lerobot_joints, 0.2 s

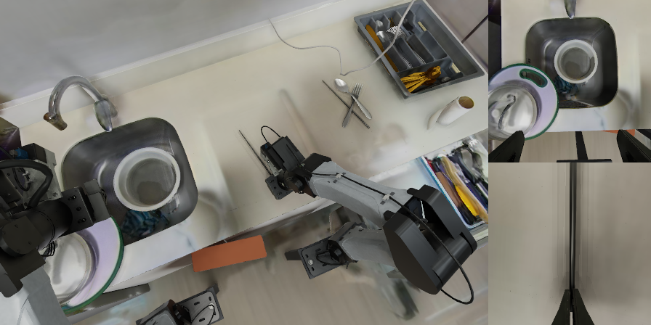R joints 18 80 35 -32 -1 7, 234 -152 27, 22 8 -97, 19 -98 -4, 5. L joints 12 77 97 -83 6 12, 276 270 316, 47 0 -88, -3 -100 -2, 92. Camera 68 24 814, 32 -13 -94, -37 -93 0
{"right_j1.pos": 17.9, "right_j2.pos": 79.7, "right_j3.pos": 35.1, "right_j4.pos": -31.7, "right_j5.pos": -0.7, "right_j6.pos": 7.3, "right_grip.pos": 5, "left_j1.pos": 11.7, "left_j2.pos": 76.6, "left_j3.pos": 97.4, "left_j4.pos": -83.3, "left_j5.pos": 5.6, "left_j6.pos": 12.4, "left_grip.pos": 100}

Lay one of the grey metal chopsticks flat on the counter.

{"right_j1.pos": 18.4, "right_j2.pos": 80.9, "right_j3.pos": 33.5, "right_j4.pos": -30.6, "right_j5.pos": 1.6, "right_j6.pos": 8.8, "right_grip.pos": 41, "left_j1.pos": 11.7, "left_j2.pos": 76.6, "left_j3.pos": 97.4, "left_j4.pos": -83.3, "left_j5.pos": 5.6, "left_j6.pos": 12.4, "left_grip.pos": 100}
